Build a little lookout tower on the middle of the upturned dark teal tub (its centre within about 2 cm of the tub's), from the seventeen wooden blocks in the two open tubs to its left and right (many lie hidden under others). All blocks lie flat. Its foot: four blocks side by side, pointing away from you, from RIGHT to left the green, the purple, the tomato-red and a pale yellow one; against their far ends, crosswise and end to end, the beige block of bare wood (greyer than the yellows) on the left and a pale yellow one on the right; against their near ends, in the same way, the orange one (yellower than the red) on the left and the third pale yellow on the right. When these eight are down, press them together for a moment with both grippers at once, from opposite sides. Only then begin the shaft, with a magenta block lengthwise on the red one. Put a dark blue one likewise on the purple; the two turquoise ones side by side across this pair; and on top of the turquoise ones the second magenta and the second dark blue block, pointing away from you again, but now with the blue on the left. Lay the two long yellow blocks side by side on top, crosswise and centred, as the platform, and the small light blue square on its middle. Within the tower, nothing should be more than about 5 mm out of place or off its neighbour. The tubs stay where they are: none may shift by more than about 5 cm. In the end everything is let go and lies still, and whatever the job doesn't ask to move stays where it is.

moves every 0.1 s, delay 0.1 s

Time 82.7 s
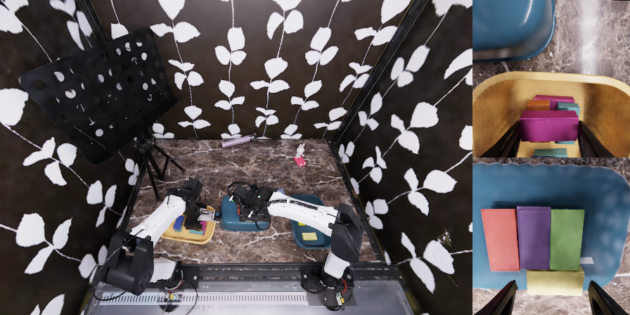C552 R521705330500598521600500498073 L465714324520598498488501401061

R549467508506499504500 L499457512500470498490
R571482513508498502500 L498476525498455497490
R581494516508497500500 L498491538499445496490
R583504519509495498500 L497502549499436496490
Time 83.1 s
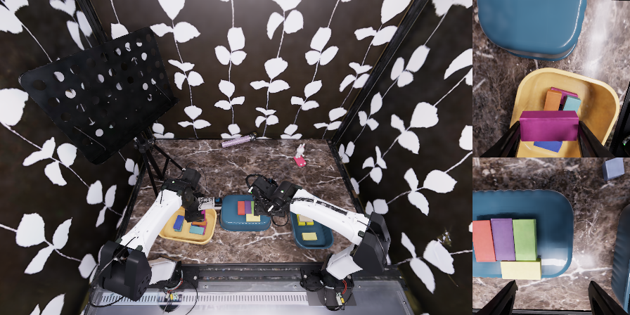C552 R538695332498597525600503495073 L466699330522597507515503401061

R578507522510492499500 L497505559502431496490
R574511523509490499500 L498502567505430495490
R570512523508489499500 L498499571508431495490
R555514521507488499500 L498510562508441495490
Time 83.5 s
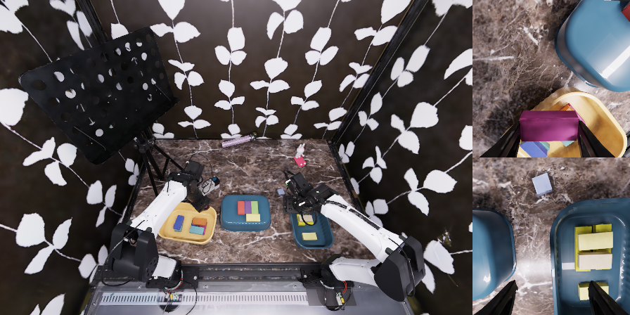C552 R568699337502595530600501491073 L466701344517597515570499429061

R542517518506487500500 L497522551508450496490
R523514515506487501500 L495537533505467498490
R512509513506488502500 L496548520503480500490
R502502511507490502500 L496547511500489502490
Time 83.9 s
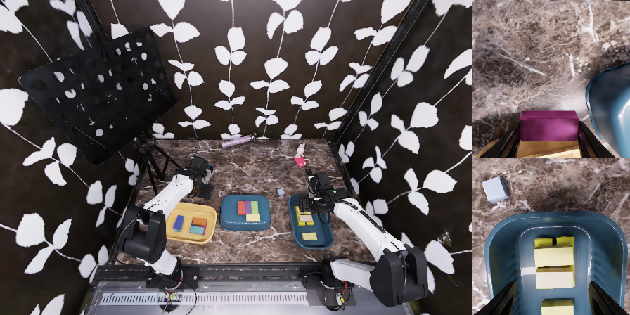C552 R584705340502595530600500494073 L467707357512596524593498464061

R498499509506493502500 L497540510499494503490
R496498506505495501500 L498525512501496503490
R497497505504496501500 L498516510502498503490
R497497504504497501500 L498509508502498502490
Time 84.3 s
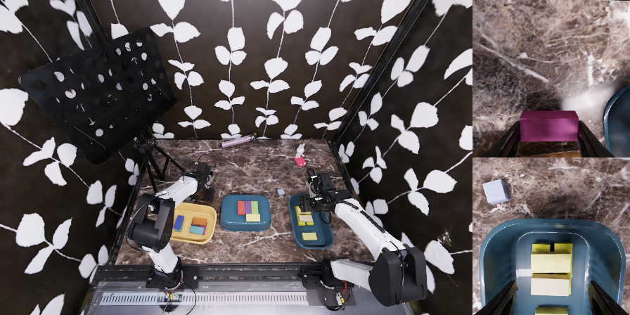C552 R585706342500595532600500500073 L466721357508598518596497472061

R497497504504498501500 L498505506503499502490
R498498503503498501500 L498503506503499502490
R498498502 L498502506503499502490
R499499501 L498502505503499502490
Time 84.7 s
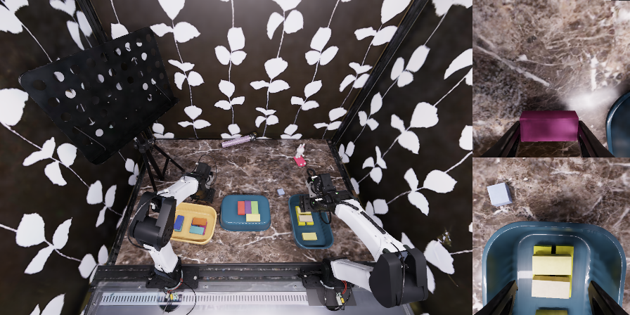C552 R585705343499594535600501501073 L466722358508598518596497472061

L498502505503499502490
L498502504
L498503501
L498503499
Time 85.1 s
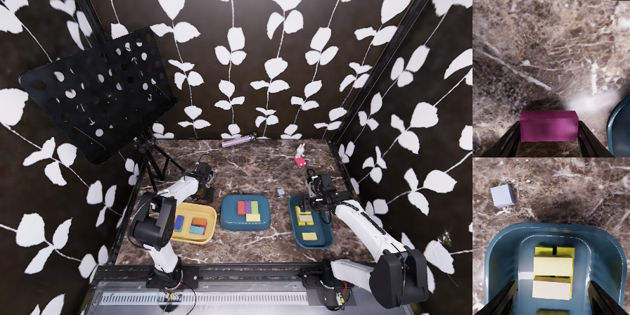C552 R584705343498594535600501502073 L466722359507598520596499473061

L498503498
L499502498
hold
hold
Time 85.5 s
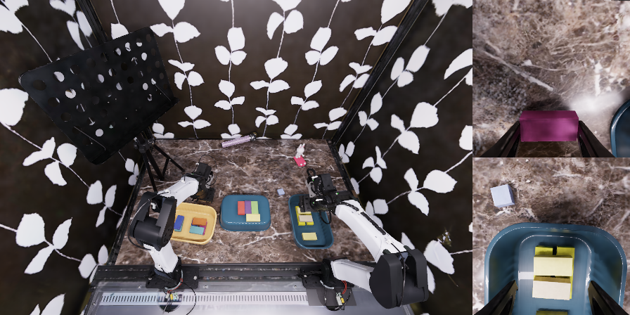C552 R584705343498594535600501502073 L466723359506598521596500473061

hold
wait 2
R500506500
R500513501
R501525501495501499500
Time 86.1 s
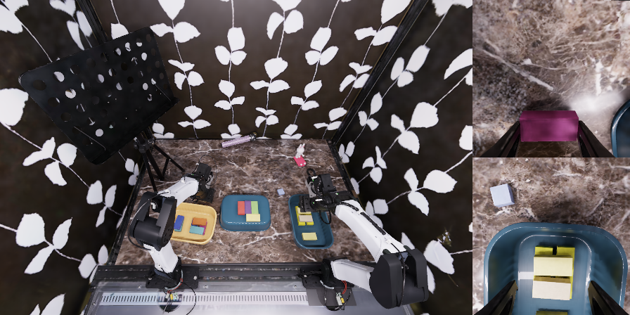C552 R584706342498594535600501502073 L466723359506598521596500473061

R500533503490501499500
R500534504489500498500
R500531503490500499500
R500519503494500499500
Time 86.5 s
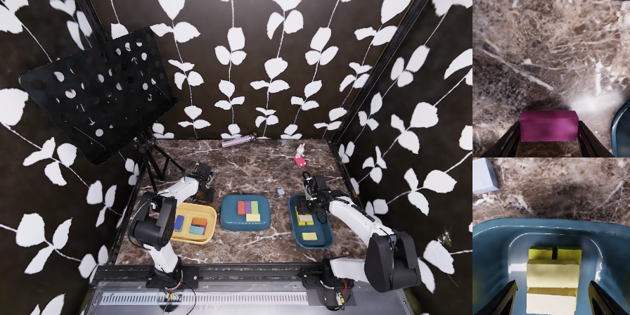C552 R584715342500596526600500502073 L466723359506598521596500473061

R500514502496500499500
R500508501
R500505501
R500504500
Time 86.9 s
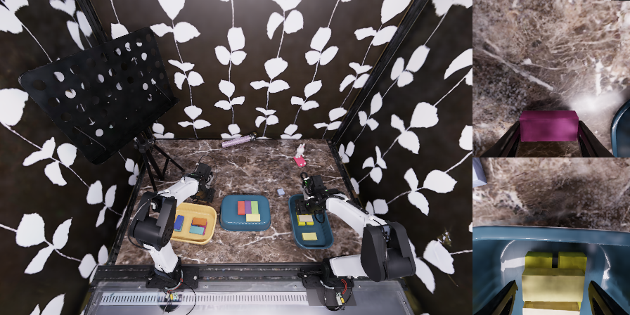C552 R584719343500598522600499502073 L466723359506598521596500473061

R500504500
R500504500
R500504499
R500503500
hold
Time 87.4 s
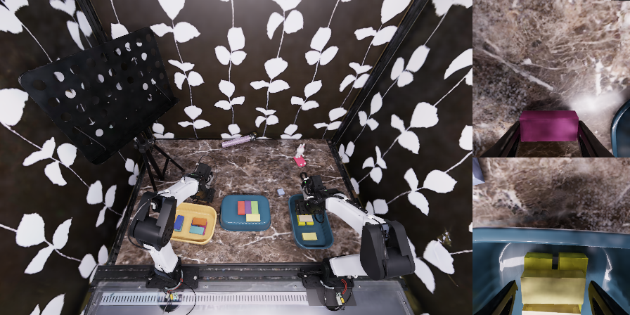C552 R584720343500598521600499502073 L466723359506598521596500473061

hold
hold
hold
hold
R500499501500500501478 L500501500
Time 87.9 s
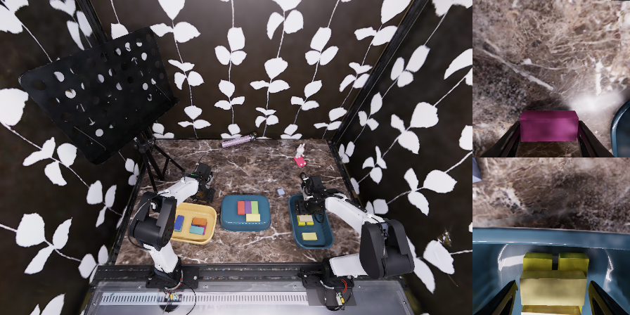C552 R584720342500598520600499502073 L466723359506598521596500473061

R500499501500500501478 L500503500499500499490
R500499501500500500488 L500504500498501500490
R500499501500500500492 L500505500
R500490501501500500492 L500504500498501500515
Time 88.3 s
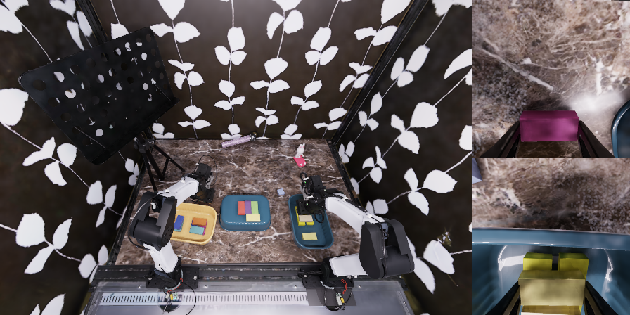C552 R584720343500598520600499502060 L465724359506598520596500473061

R500481501501500500492 L500501501499501500515
R500462500 L501500502500501500511
R500446498501498500490 L501500502
R491443495500491500490 L501491502
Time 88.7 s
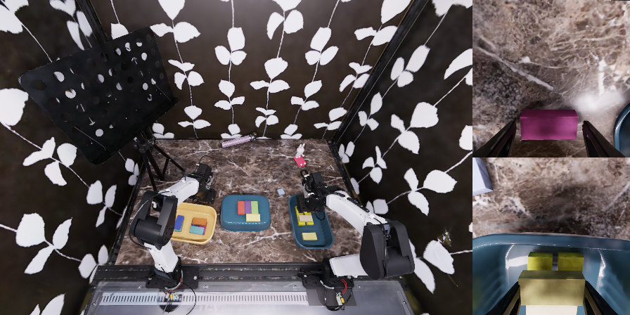C552 R584714345500598522600499502060 L465724359506598519596500473075

R482450489498483499490 L501481503501500499500
R461473483496473498490 L502459503
R442490480495464498490 L502439504503500498500
R426499482497453498490 L501423500506499497500
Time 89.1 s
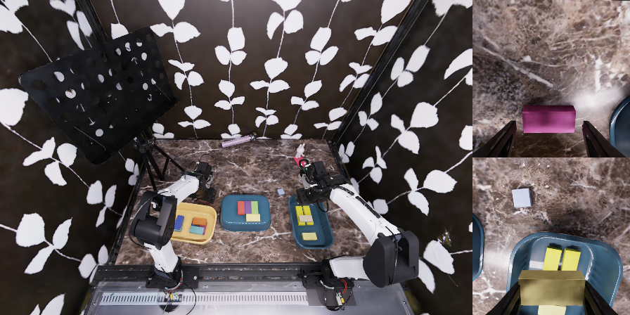C552 R576699346497597525598498520060 L466720359505598518596500472075

R419501487499446498490 L499418493508497496500
R415499491501441499490 L495437470509495495500
R412497493503438500490 L492457451510492494500
R411496495504439502490 L489484433509489494500
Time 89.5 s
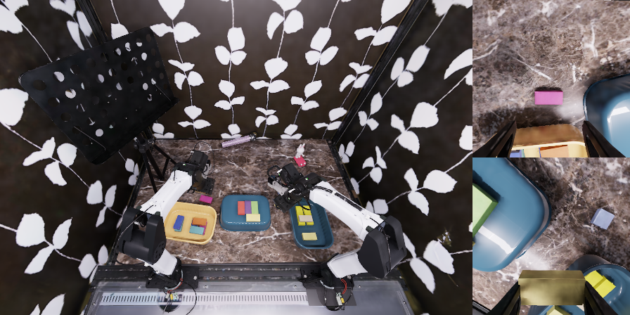C552 R548699342486597518572497569060 L465698357509595529597499474075

R411497494504440502490 L489501427509487493500
R413498493503448503490 L492517441507488495500
R415499491502455502490 L493524458505488497500
R430503489500471501490 L496522479503490499500
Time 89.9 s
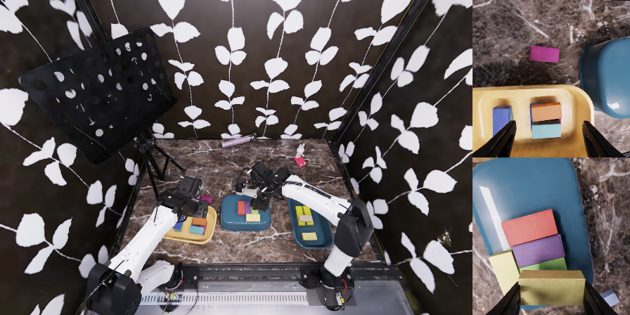C552 R518699342476596511522494597060 L462700333512593534598494482075

R444507489498483499490 L497519491502492500500
R467509489496493497490 L498508501504494500500
R480509491496497497490 L499500506505495499500
R493506492496500497490 L500495507506496499500
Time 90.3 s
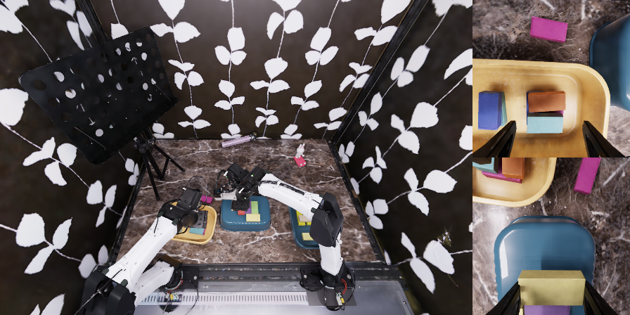C552 R499700341473596507503494600060 L461707327509594532599495487075

R498504492497500498490 L500494507506497499500
R500502493497501498490 L500495506505498500500
R500502493 L500495505505498500500
R500502493 L500497504504498500500
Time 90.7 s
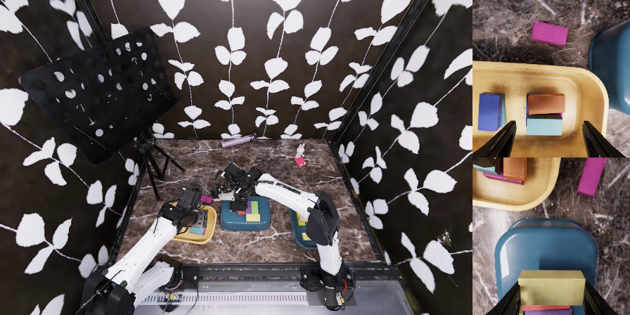C552 R498701341475597506502495600060 L461706328510593535599494488075

R499502494 L499498502
R499502494
R499502496
R500501498
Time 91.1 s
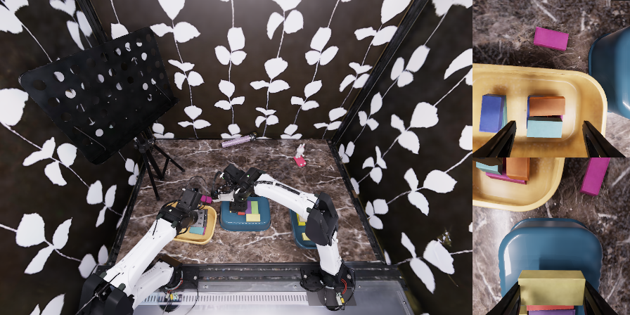C552 R497701340476597504502496600060 L461705328509592537599494490075

hold
hold
hold
R500503500 L501507501
R500506500499500500490 L501513501499500500500
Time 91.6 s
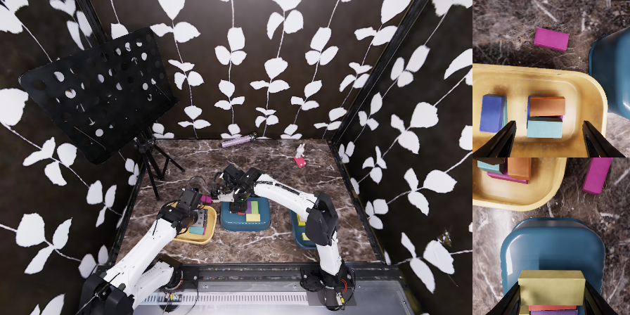C552 R498701339476597504503497600060 L461706328509592538599495490075

R500510500498500499490 L501525501493500502500
R500513500 L501533503487500504500
R501513502498500498490 L502533503486500505500
R503510503 L502530502488500504500
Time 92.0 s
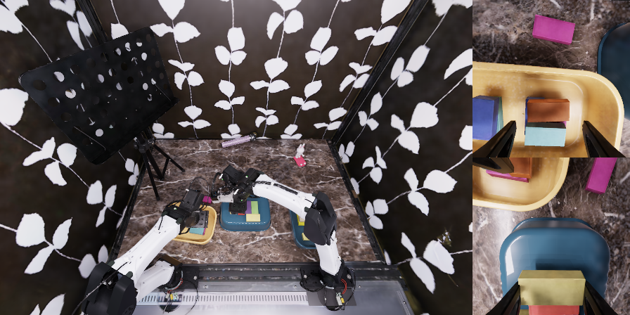C552 R497703339477597502503498600060 L461711328507594533599496490075

R504509504 L503517502493500501500
R504507505499500499490 L502509503496500500500
R504508505 L501506501497500500500
R505509505 L502503501
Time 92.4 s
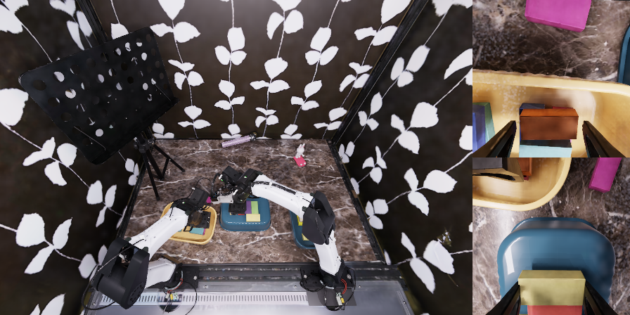C552 R497705339478598501502500600060 L461720328501598521600501490075

R505507505 L501501500
R504505504500499499490
R503505503
R503505503
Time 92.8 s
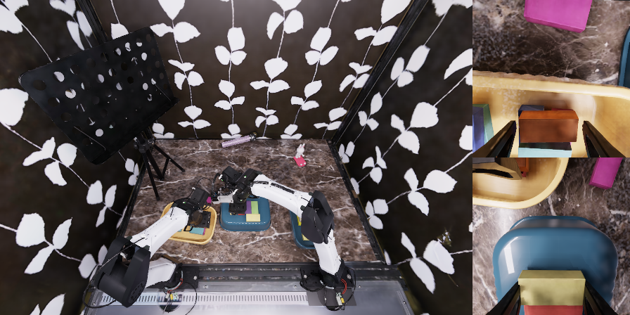C552 R498707339479598500503500600060 L461720329502598521600501490075

R503503503
R503502503
R503502503
R502502502
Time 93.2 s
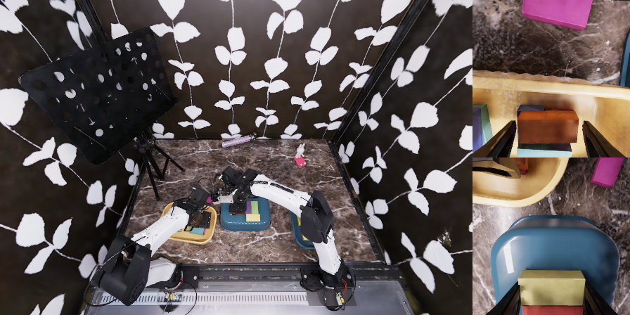C552 R498707340479598500502501600060 L461721328502598520600500490075

R502502501
hold
hold
hold
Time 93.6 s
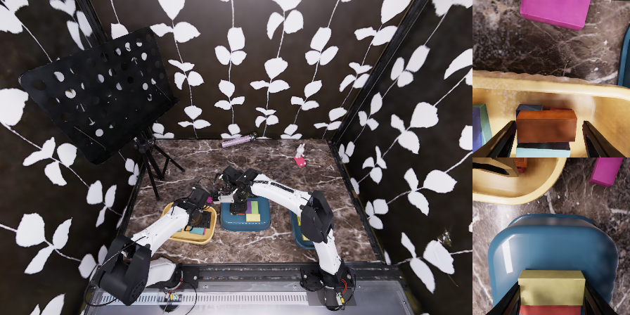C552 R498708340480598500502500600060 L461721328502598520600500490075

hold
R500499500500501500514 L500500501500500500479
R500499500500501500514 L500499501500500500479
R500499500500501500511 L500500501500500500489
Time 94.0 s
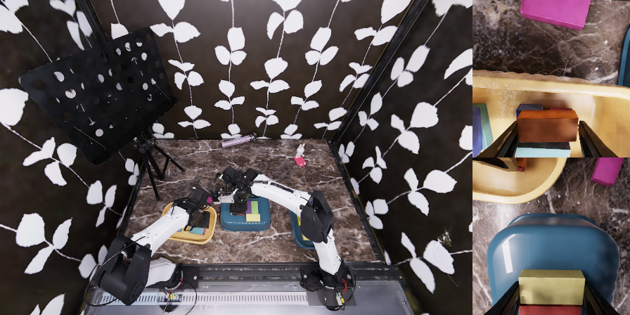C552 R499708340480598500502501600067 L461721328502598520600500490063

L500500500500500500493
R500492500 L500493500501500499493
R500484500 L500486501501500499493
R503466500501503502500 L500468501
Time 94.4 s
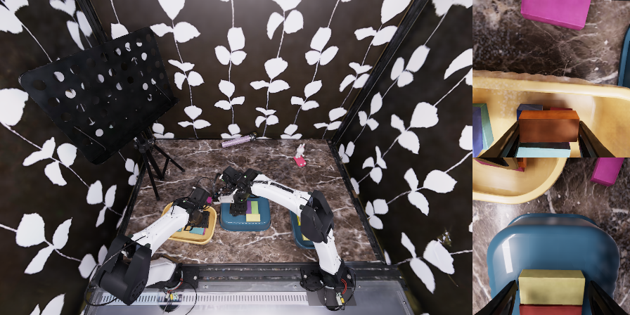C552 R499708340480598500502501600073 L461721328502598519600500490062

R506449500502505504500 L501453501
R524451497503511505500 L504447498
R540453494504517507500 L505450492499499500490
R562464491504528508500 L520470485498497501490
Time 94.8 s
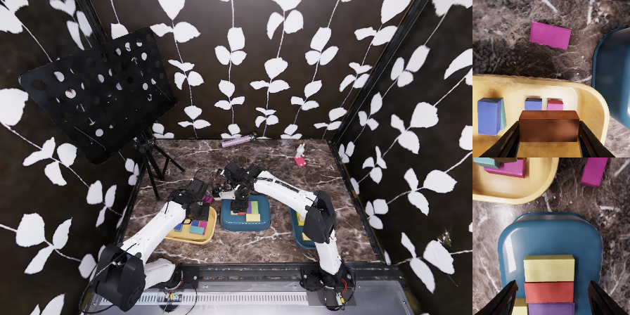C552 R502700340478598501507500600073 L463706332504597524600498490062

R570475494504536510500 L534485482498496501490
R573488498504546510500 L552499482498494500490
R572496502505552510500 L560505487499490500490
R571499504506557510500 L564508493501488500490
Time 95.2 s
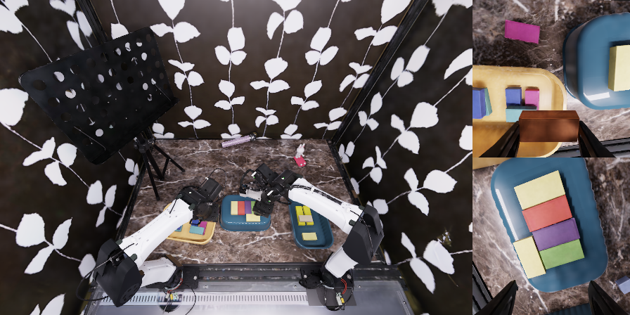C552 R528695335475596510542501591073 L476700327506598521599497487061

R572501505507559510500 L564509497502487500490
R573500506508559509500 L553510503503488500490
R575501506509558507500 L543510505502489501490
R574503505508553505500 L528508505502491501490
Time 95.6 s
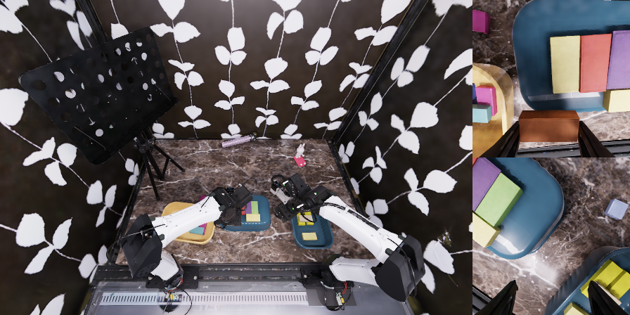C552 R551698333479595524580503560073 L495703324504598518600498491061

R573506503507547503500 L518505504502494502490
R560511503505536501500 L508502502503496501490
R548514503504526499500 L503500501503497501490
R530512504503516499500 L500500501503498502490
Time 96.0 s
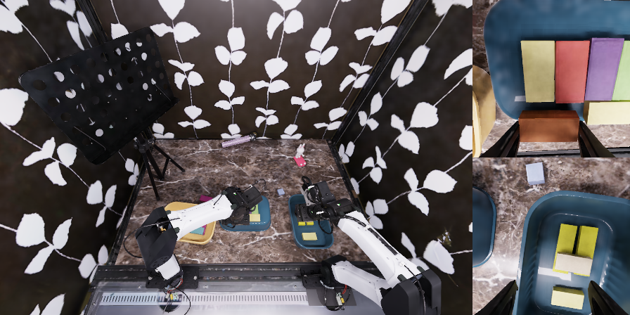C552 R578702332493594535600504509073 L503706325502599517600498497061

R520508505504510499500 L500500501503498502490
R510500507505505499500 L500500501503499502490
R505496508506503499500 L500500500503499502490
R502493508506501499500
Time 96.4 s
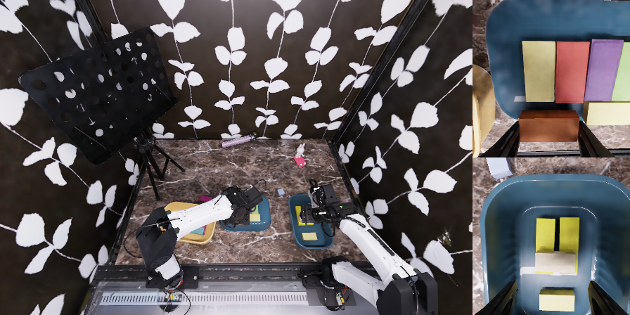C552 R584707331497594533600504499073 L503706325502598518600499498061

R502493506505501499500
R502494505505501499500
R503494505504501499500
R503495504504501499500
